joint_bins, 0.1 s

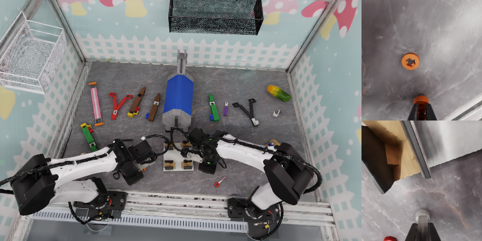R joints 50 89 50 -51 0 -23, 154 -119 34, 0 -1 -100, 96 -27 0, 11. L joints -52 68 32 -54 0 1, 96 184 27, 0 1 -100, -79 -62 0, 7. Camera -145 -12 944, 49 2 -87, 6 -100 1

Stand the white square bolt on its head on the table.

110 130 133 125 128 124 0 150 139 139 128 128 129 0
